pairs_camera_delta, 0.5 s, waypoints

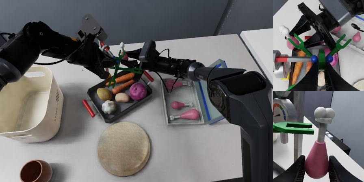R -41 -124 674, -93 -22 30, 33 -85 41, 31. L -81 -90 544, 60 5 80, 55 69 -47, 8. Camera 639, 0 -53 -85

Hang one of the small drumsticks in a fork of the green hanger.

R: position x=+1 y=+2 z=-2 rotation rx=+0.1 ry=-0.2 rz=+0.2 grip=-10 | L: grip=-8
